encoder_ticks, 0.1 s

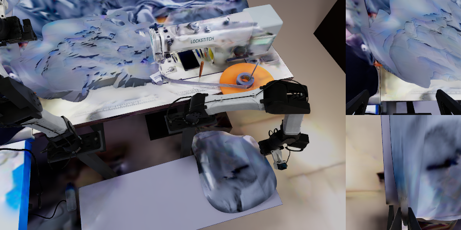R joints -115 153 83 -24 3 63, -168 -581 123, -2 8 -100, -4 100 8, 9. L joints 14 76 98 -83 7 12, 277 286 643, 49 -1 -87, -1 -100 0, 95. Camera -378 -63 1145, 45 -12 -88, -25 -97 0
742,3785,2990,1778,2078,2762,9,2206,2915,3159,1107,2128,2187,95

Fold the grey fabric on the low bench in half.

708,3571,2799,1827,2063,2728,0,2206,2915,3159,1107,2128,2187,95
